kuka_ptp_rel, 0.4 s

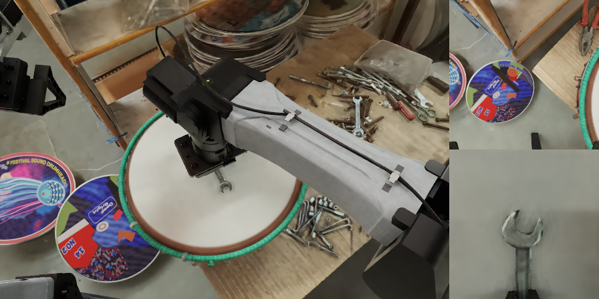R joints 58 124 123 -73 7 22, 275 83 165, 25 16 -95, 57 -82 2, 10. L joints 12 76 98 -84 6 12, 273 350 313, 48 0 -88, -2 -100 -2, 92. Camera -8 -26 655, 53 15 -84, 15 -98 -8

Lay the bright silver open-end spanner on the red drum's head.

R: PTP_REL {A1 0.00, A2 0.09, A3 -0.02, A4 0.13, A5 0.00, A6 -0.01}
R: GRIP(0.0)
